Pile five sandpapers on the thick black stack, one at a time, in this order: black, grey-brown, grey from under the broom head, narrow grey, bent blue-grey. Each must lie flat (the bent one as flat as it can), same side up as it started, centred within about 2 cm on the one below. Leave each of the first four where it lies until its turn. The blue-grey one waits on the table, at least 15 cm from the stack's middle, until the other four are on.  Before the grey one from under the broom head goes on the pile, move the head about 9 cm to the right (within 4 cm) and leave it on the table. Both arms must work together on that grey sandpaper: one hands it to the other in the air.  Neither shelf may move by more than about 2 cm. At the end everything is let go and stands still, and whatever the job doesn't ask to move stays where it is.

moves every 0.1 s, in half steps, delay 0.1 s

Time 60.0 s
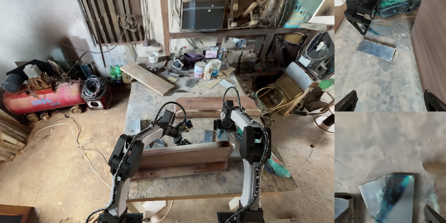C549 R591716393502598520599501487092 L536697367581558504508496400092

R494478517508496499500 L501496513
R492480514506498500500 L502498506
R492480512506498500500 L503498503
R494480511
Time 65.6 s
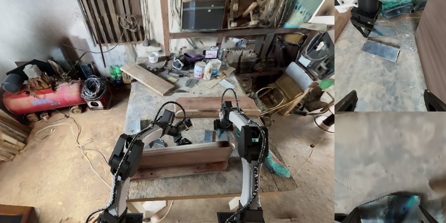C549 R591719397503597524599500488075 L536697369582557507510498401092

R490386491522538500490
R479412469512564502490
R474436450503584503490
R475444443501598502490
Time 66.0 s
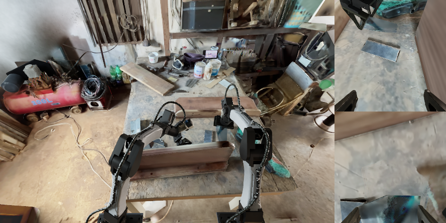C549 R588709396507595529596502471075 L536697369582557507510498401092

R481438436501606502490
R489430433502612499490
R491424435504614499490
R490420437506614498490
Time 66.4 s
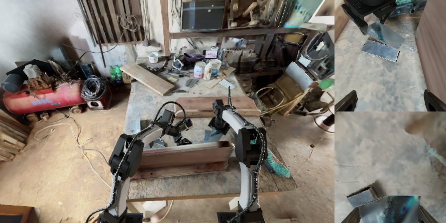C549 R582709388517597517573500431074 L536697369582557507510498401092

R488422438506614498490
R485430435503608497490
R483440434499604498490
R468452442499582496490
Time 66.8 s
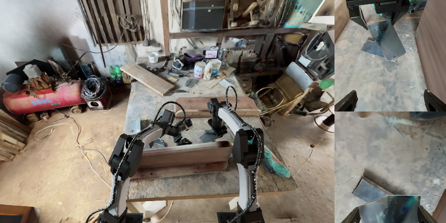C549 R578702382521597507529501404074 L536697369582557507510498401092

R456466448496562495490
R467476459495538493490
R484480470495524493490
R505478479496514495490
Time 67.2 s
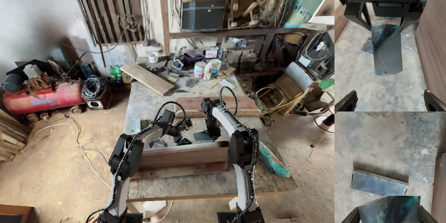C549 R570700377522597501503500400074 L536697369582557507510498401092

R512476487499510496490
R513476489499506496490
R513476490499506496490
R512478491
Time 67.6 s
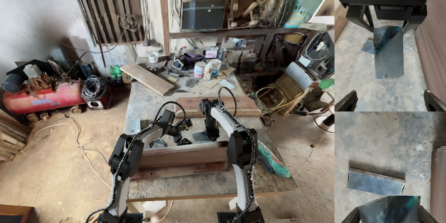C549 R570699375523597499499499400074 L536697369582557507510498401092

R510484494
R509490494
R506492498
R503492501
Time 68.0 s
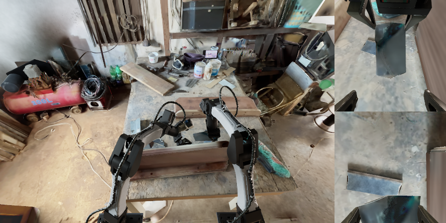C549 R571698374524597497497498400074 L536697369582557507510498401092

R503494503
R501494504
R501494502
R499494503
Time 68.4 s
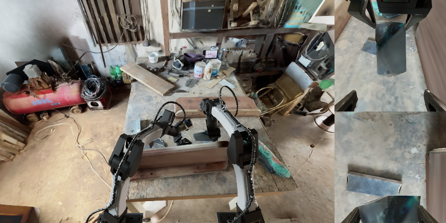C549 R571698374525597497497498400074 L536697369582557507510498401092

R499494503
R499494503
R499494503
R499494503
R499494503
R499496503
R499496503
R499496503
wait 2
